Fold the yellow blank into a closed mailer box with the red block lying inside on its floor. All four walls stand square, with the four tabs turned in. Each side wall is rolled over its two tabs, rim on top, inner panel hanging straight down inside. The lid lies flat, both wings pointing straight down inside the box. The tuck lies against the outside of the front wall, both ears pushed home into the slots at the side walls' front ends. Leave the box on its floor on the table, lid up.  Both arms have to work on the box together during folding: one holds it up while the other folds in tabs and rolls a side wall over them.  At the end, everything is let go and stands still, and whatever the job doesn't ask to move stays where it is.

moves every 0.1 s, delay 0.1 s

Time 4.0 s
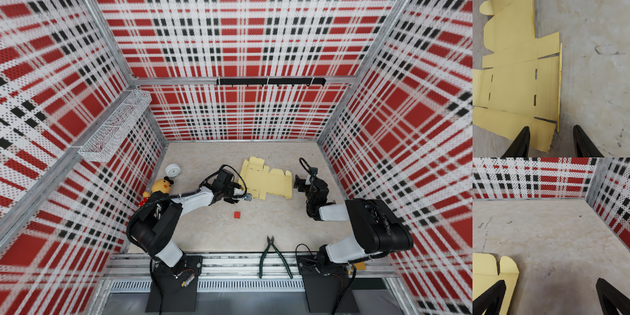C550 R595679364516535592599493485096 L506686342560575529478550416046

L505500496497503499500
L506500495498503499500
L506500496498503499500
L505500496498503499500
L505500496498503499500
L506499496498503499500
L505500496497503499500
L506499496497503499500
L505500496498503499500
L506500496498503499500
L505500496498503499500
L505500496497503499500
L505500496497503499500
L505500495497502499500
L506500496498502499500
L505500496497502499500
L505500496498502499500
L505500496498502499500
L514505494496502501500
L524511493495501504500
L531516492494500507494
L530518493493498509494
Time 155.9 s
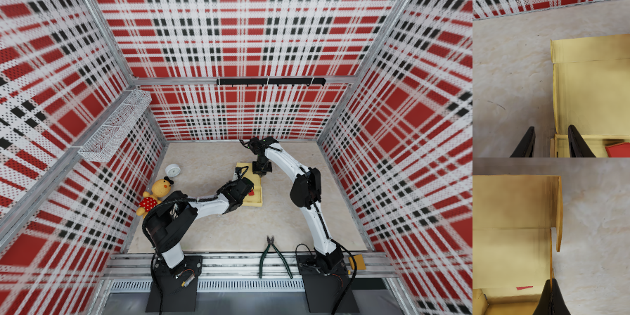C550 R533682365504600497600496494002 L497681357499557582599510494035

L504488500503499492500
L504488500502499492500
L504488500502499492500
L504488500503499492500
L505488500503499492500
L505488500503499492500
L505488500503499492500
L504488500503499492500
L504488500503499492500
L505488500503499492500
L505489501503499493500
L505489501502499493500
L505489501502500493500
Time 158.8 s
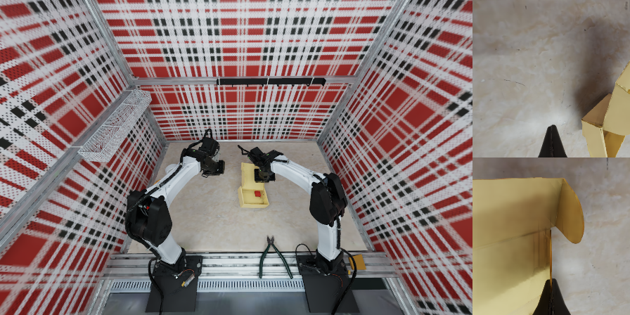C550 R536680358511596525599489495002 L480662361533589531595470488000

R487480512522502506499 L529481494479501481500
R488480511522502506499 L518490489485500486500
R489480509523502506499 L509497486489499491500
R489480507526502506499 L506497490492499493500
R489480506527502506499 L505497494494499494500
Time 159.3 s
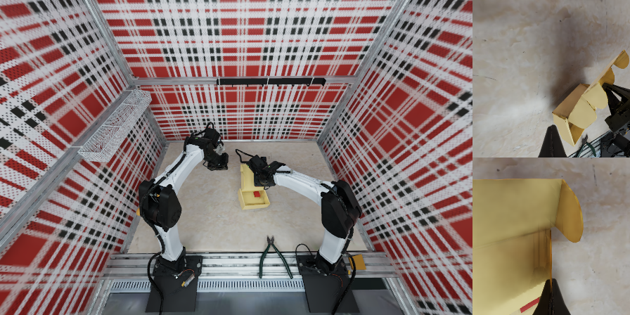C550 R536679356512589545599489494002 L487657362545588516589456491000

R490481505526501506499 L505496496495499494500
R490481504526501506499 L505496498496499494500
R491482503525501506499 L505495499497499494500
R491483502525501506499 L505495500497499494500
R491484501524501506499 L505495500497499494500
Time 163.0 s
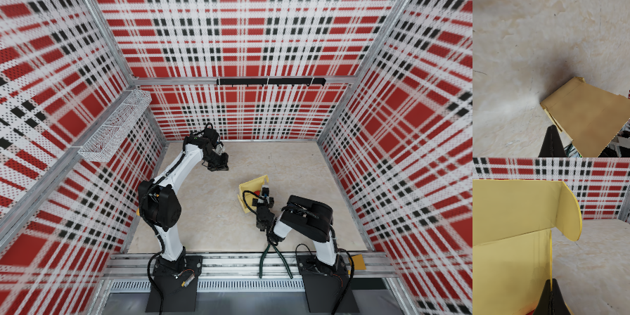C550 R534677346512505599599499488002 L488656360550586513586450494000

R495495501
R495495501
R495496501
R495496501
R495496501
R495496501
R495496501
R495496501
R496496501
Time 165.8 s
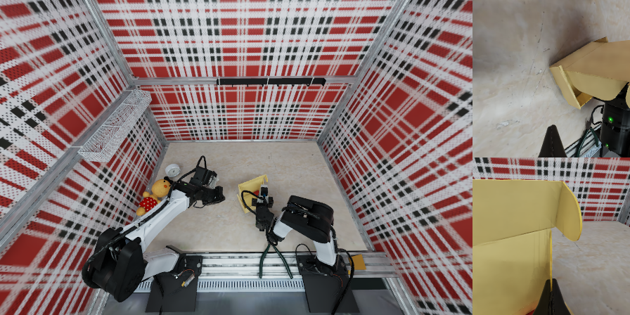C550 R533676346512505599599496488002 L484672328555580523583444497000

R499498501 L516518470507493491500
R499498501 L512512479506493493500
R499498500 L518508488507492490500
R499498501 L526508492507491488500
R499498501 L532514485506491485500
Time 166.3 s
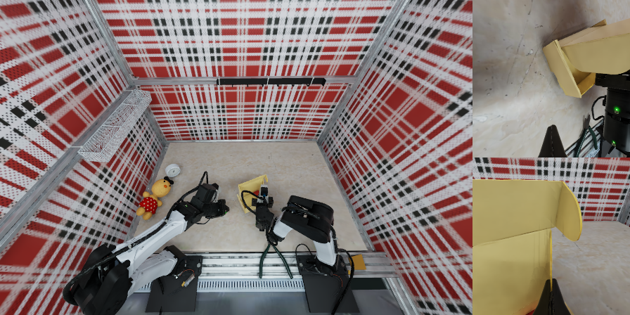C550 R533676346512505599599496488002 L490679317561574528577437497000

R499498501 L524507491506491487500
R499498501 L528500501506490485500
R499498501 L535497508506490483500
R499498500 L543502504504491482500
L532501503503492485500
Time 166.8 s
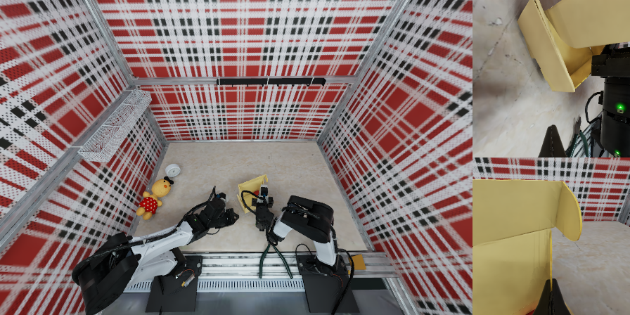C550 R533676346512505599599496488002 L502686310570565531568427500000

L527498512505492488500
L525496519506493490500
L519498520505495493500
L514493521505496494500
L506486521506497494500
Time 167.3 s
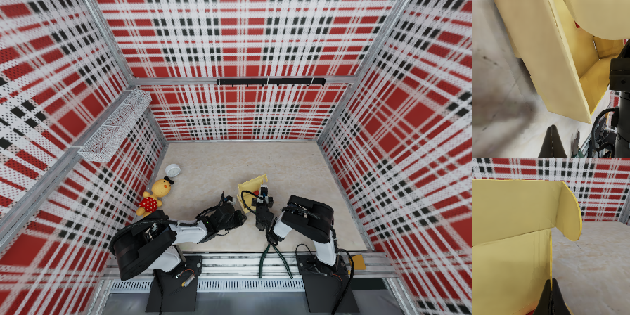C550 R533676346511505599599496489002 L511693312572561533563423504000

L500487519506497495500
L491491517504498497500
L488494513503500498500
L485494514503500498500
L484494513504501499500
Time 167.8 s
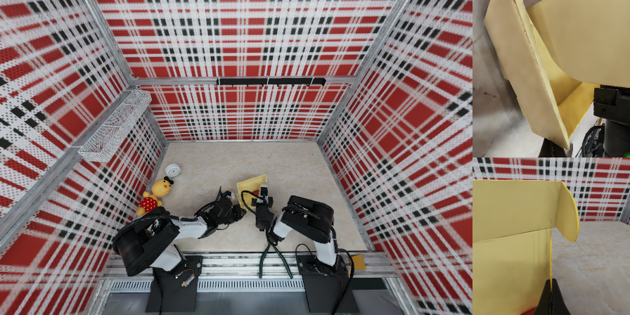C550 R532676346511505599599497489002 L510690320573557537560420504000

L484495512503501499500
L485495511503502500500
L490496506502502500500
L492495505502503500500
L494494506503503499500
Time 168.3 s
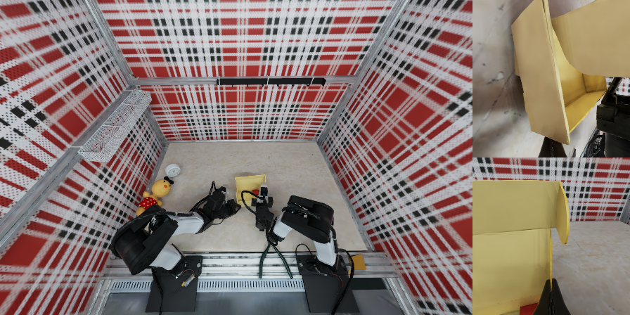C550 R532676346511505599599497489002 L504690325573557538560420505000

L493494508503502499500
L494495506502502500500
L495496505
L496497505
L496498504
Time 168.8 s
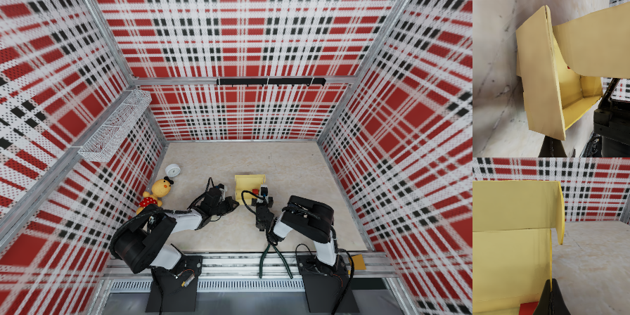C550 R532676346511505599599497489002 L501689329574556538559419503000

L496499503
L496500502
L497501501
hold
hold
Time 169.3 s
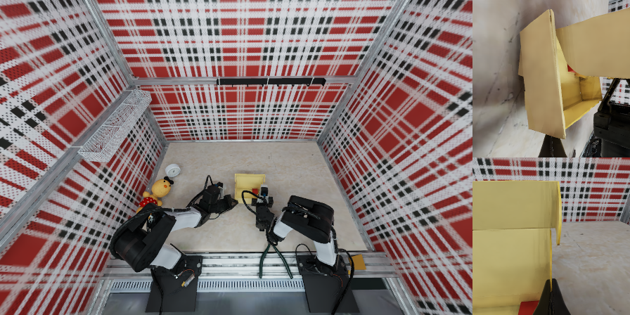C550 R532676346511504599599498489002 L500689331574556538559419503000

hold
hold
hold
L499496496
L499493493
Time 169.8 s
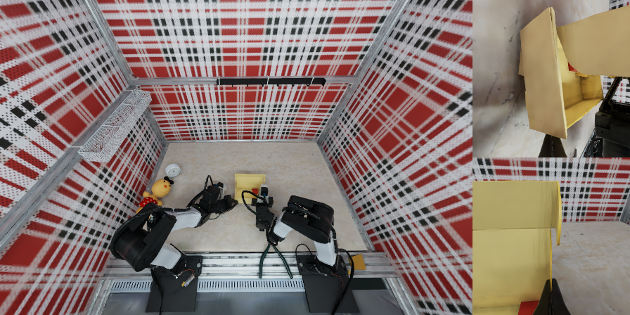C550 R532676346511504599599498489002 L500689330574556537559420502000

L500485495500504500500
L501479498499509500500
L505478502497512500500
L507478504495512500500
L509486502494511500500
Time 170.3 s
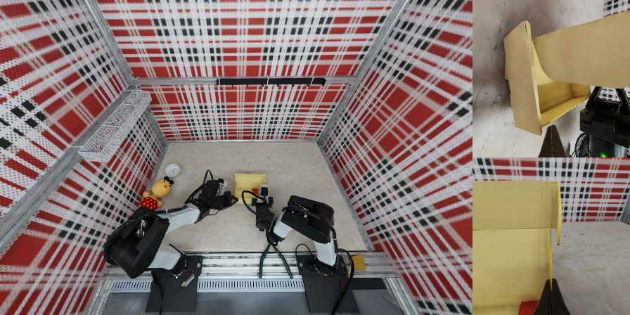C550 R532676346511504599599498489002 L501682333577555533559419498000

L509495502493509501500
L506508499494506502500
L503514496495503502500
L500515493497502501500
L500513494
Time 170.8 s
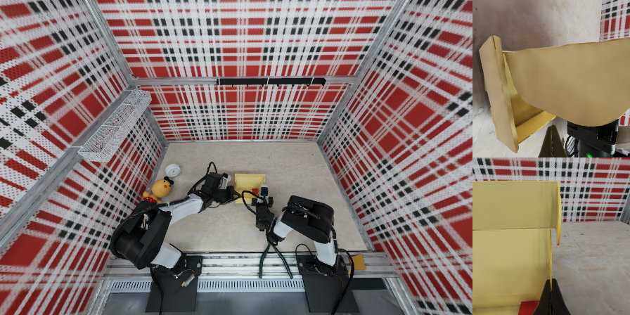C550 R532676346511504599599498489002 L503680335579557524559419497000

R500501501 L500513493
R500502502 L500515493
R500504503 L500515493
R500505504 L501514493
R500506504 L501510494
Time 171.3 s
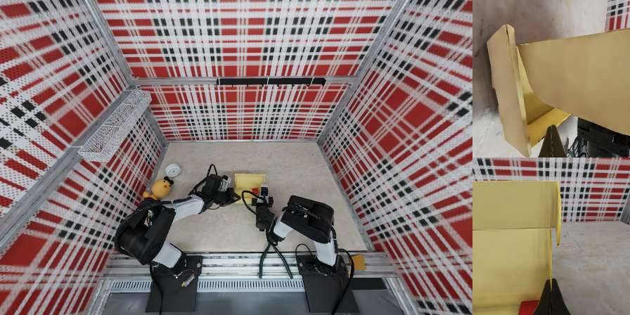C550 R532676346511504599599498489002 L503684334578558523560420498000

R500507504 L502510494
R499509505 L501511494
R499510505 L501511493
R500511506 L500510493
R500511507 L501509493
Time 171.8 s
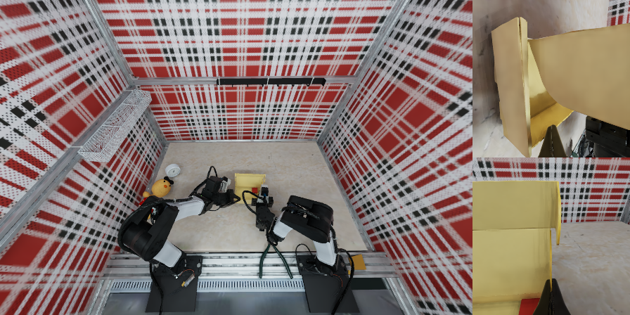C550 R532676346510504599599499490002 L503686334579557523559420497000

R500511508 L501509493
R499511509 L501509492
R499511508 L501508492
R499511507 L501507493
R500511506498500498499 L501506493
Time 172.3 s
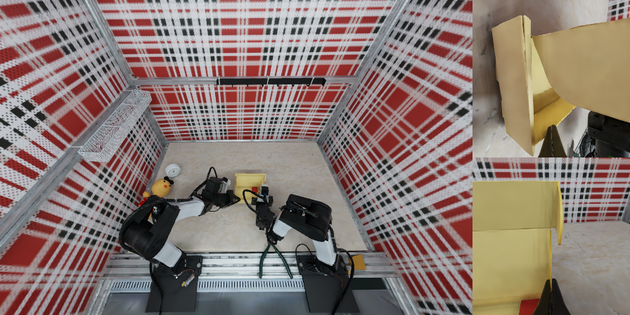C550 R532676348510503599599500490002 L503687334579557524559419497000

R500511505498500497499 L501506493
R500511505498500497499 L501507493
R499511504498500497499 L501506493
R499511504498500497499 L501506493
R500511504498500497499 L501506493
R499511504498500497499 L501506493
R500511504498500497499 L501506493
R500511504498500497499 L501506494
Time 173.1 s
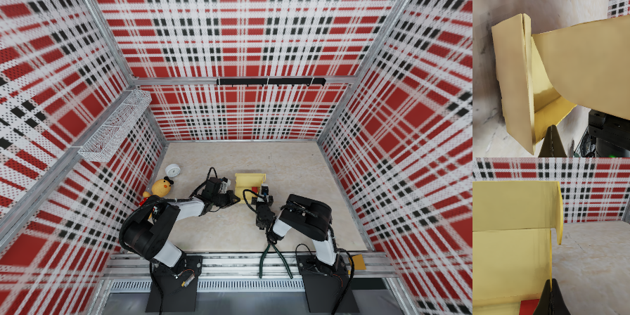C550 R532676348510503599599500490002 L503688333579557524559419497000

R500511504498500497499 L501504496
R500511504498500497499 L500502499
R499511504498500497499
R499510504498500497499
R500509502498500497499
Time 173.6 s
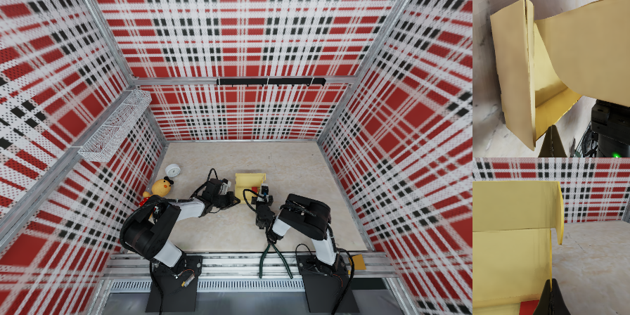C550 R532676349510503599599501490002 L503689332579557523559419497000

R500509501498500497499
R500509501498500497499
R500508501498500497499
R500508501498500497499
R500508501498500497499
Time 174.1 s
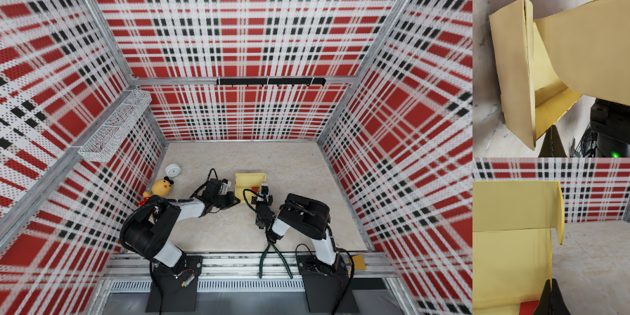C550 R532677349511503599599501489002 L503689332579557523559419497000

R500508501498500497499
R500508501498500497499
R500508501498500497499
R500508500498500497499
R500507500498499497499
R500506499498499497499
R500506499498499497499
R500506499498499497499
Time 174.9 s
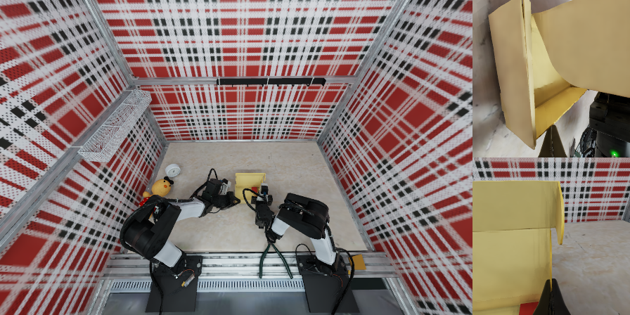C550 R532677349511503599599501489002 L503689332579557523559419498000

R500506499498499497499
R500505499498500497499
R500505499498500498499
R500505499498500497499
R500505499498500497499 L500495499500497500500
R500505499498500497499 L500490498500494500500
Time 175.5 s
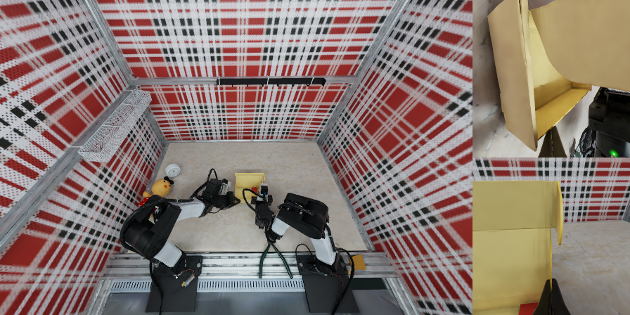C550 R532677349510503599599500490002 L503689332579557523559419498000

R500504499498500498499 L501485501500494500500
R500505499498500498499 L501479506501496499500
R500504499498500498499 L501482512502497499500
R500504499 L502485516
R500504499 L502489516
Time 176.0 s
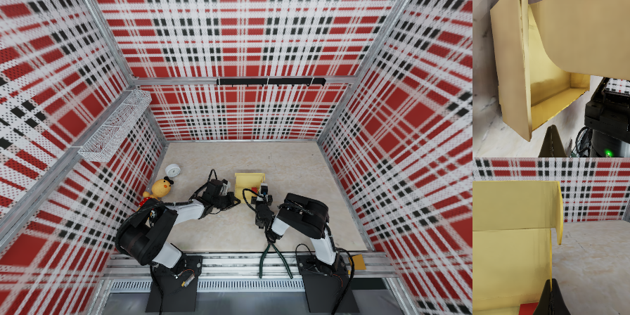C550 R532677349510503599599500490002 L503687331577558525560420502000

R500504499 L502495513
R500504499 L501502509
R500504499 L500503508
R501504499 L501501509503499498500
R501504499 L501500509503499498500
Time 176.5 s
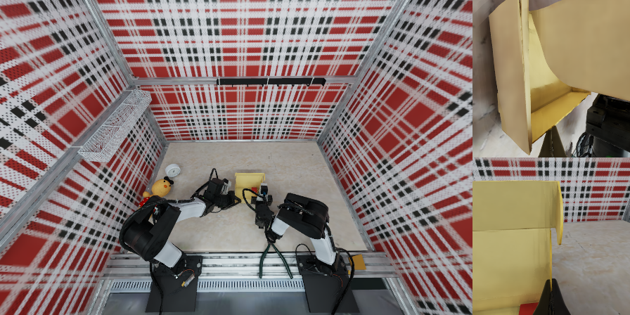C550 R532677349511503599599500489002 L504689333577559524560420502000

R501504499 L500500508503499498500
R501504499 L499501506
R501504500498500498499 L499500506
R501505501497500498499 L498500506
R501505502497499498499 L498500506
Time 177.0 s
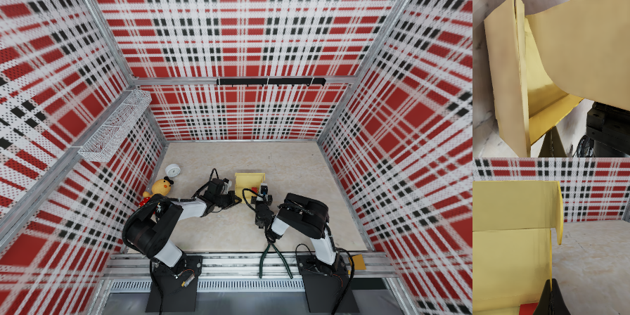C550 R532677349511503599599500489002 L505689333578558525559419501000

R501506503496499498499 L498500505
R500506504496499498499 L497500505
R500507505495499498499 L497501505
R500507506495499498499 L497501505
R501507506495498498499 L497500504
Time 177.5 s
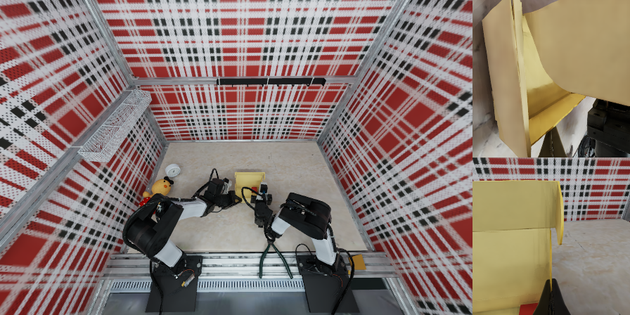C550 R532677350512505599599500488002 L505689334578557525559419500000

R501507505495498498499 L497499505
R501507504496498498499 L497499505
R501508503496498498499 L497499505
R501508502497498498499 L497498505
R501508501497498498499 L497499505
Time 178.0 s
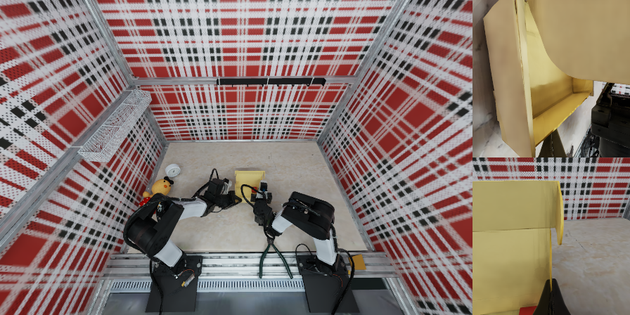C550 R532677352512507599599500488002 L505689334578557525559419501000

R501508501497498498499 L497499504
R501508501497498498499 L497499504
R501507501497498498499 L497499504
R501507500497498498499 L497499504
R501508500497498498499 L498499504
R501508500497498498499 L498499503
R501508500497498498499 L499499502
R501508500497498498499
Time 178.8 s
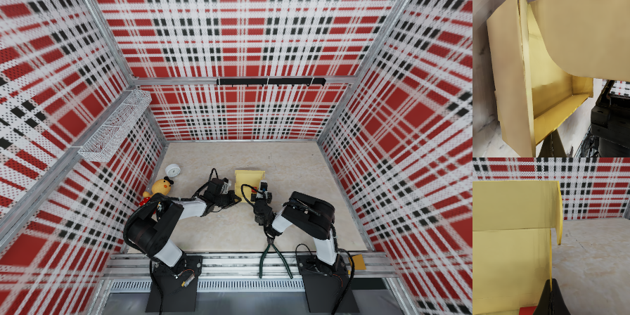C550 R532677352511507599599500489002 L504689334578557526559419501000

R501508500497499498499
R501508500497499498499
R501508500497499498499
R501508500497498498499 L499496497500501500500
R501508500497498498499 L499492493500503500500
R501507500497498498499 L498485492
R501507500497498498499 L497478492
R501508500497498498499 L498473496
R501508500497498498499 L500472500
R501507499497498498499 L503478508
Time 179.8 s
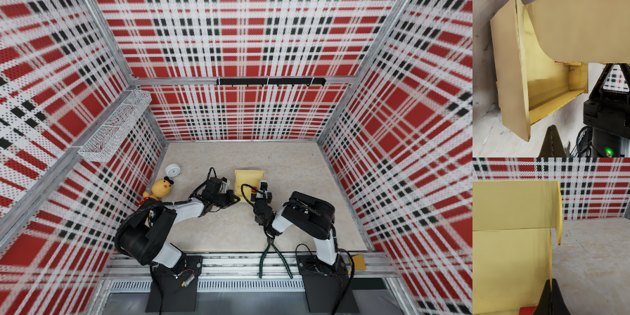C550 R532677352511507599599500489002 L503685334577558526560420501000

R501507499497499498499 L505483513501503499500
R501508499497499498499 L506492510500503499500
R501507499497498498499 L506503506500504499500
R501508499497498497499 L505509501499504499500
R501507499497499497499 L505508500500504499500
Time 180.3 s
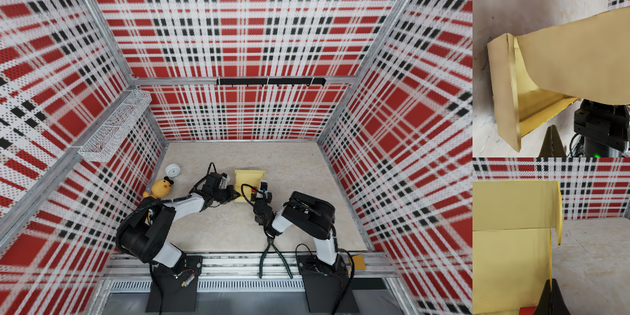C550 R532677352511507599599500489002 L503684338576559526561420502000

R500507499497498497499 L505502500502503498500
R501508499497498497499 L505500499502503497500
R501508499497499497499 L505501497502503497500
R501507499497499498499 L504503494501503498500
R501507499497498498499 L504503493501503498500
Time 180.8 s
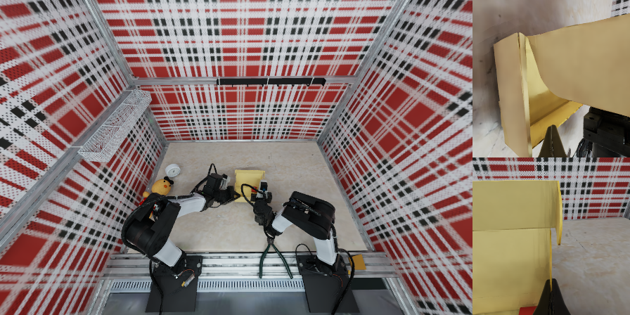C550 R532677352511507599599500489002 L503686338577559527561420501000

R501507499497498498499 L504503492500503498500
R501507499497498498499 L504504491500503499500
R501507499497499498499 L505504490499503499500
R501507499497499498499 L504503491499503499500
R501508499498499498499 L504502493499503499500
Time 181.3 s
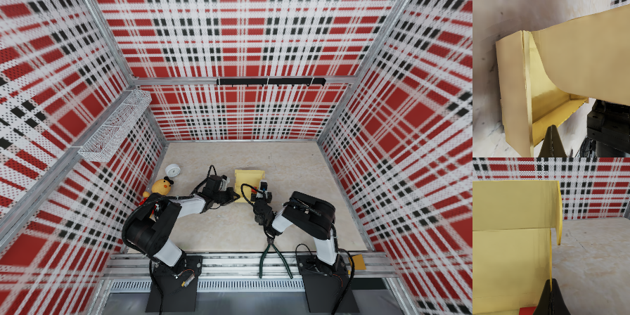C550 R532677352511508599599500489002 L502687338577558528560420500000

R501508499498499498499 L504502493499503499500
R501507499498499498499 L504502493498503499500
R501507499498499498499 L504502493498503499500
R501507499498499498499 L504502493498503499500
R501507499498499498499 L504502493498503499500
R501507499498499498499 L504502493498503499500
R501507499498499498499 L504502493498503499500
R501507499498499498499 L504502493498503499500
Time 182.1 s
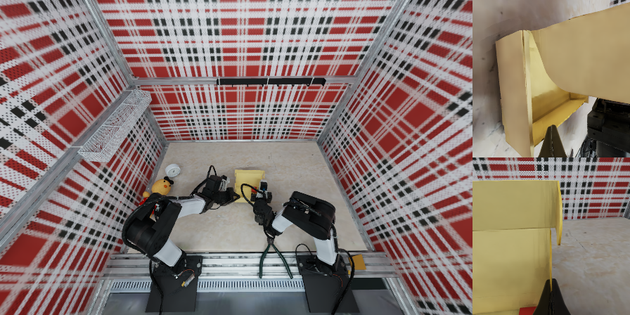C550 R532677352511508599599500489002 L503687338577557527559420500000

R501507499498499498499 L504502494
R501507499498499498499 L503501495
R501507499498499498499 L502501496
R501507499498499498499 L502501496
R501507499498499498499 L502501496
